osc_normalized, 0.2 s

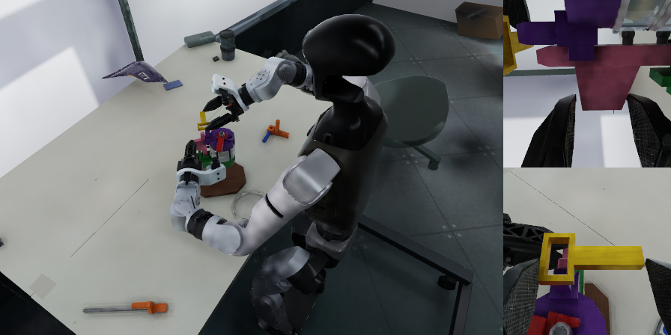R 336 15 235, 64 59 -49, 68 -74 0, 64. L 347 71 167, 56 -83 -2, 1 3 -100, 32. Camera -109 506 825, 34 -54 -77, -84 -53 0

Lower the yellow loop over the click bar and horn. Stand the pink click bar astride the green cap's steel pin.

[0.004, 0.001, -0.015, -0.001, 0.001, -0.005, -0.22, 0.001, -0.005, 0.003, 0.022, -0.029, -0.006, 0.52]
